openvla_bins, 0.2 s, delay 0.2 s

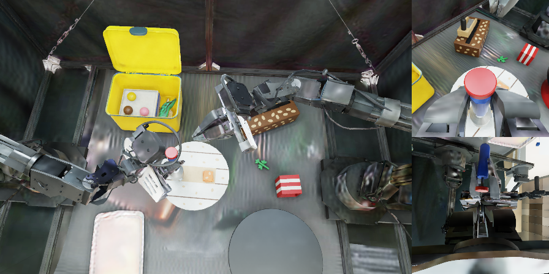R -18 -2 591, -86 44 25, 35 87 -34, 0. L -69 51 663, 67 -21 71, 59 73 -34, 22. Camera 871, 0 -37 -93

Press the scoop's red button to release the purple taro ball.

128 128 128 128 128 128 2 128 128 129 128 128 128 26
